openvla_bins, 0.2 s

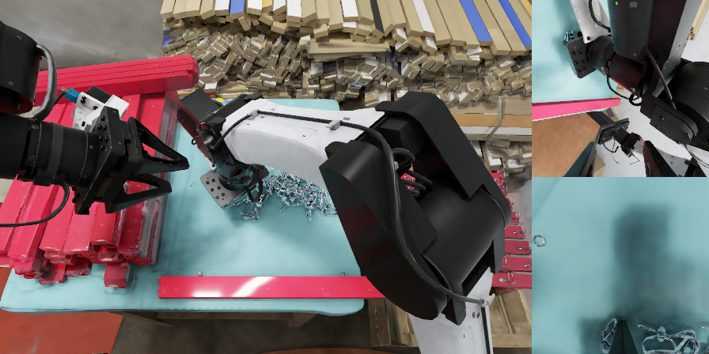R -58 30 618, -7 37 93, 80 -54 28, 0. L -115 -3 382, 71 16 69, 60 -64 -48, 43. Camera 569, 0 -48 -88

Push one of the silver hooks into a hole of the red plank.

122 126 129 128 127 128 0 128 128 128 128 128 128 113
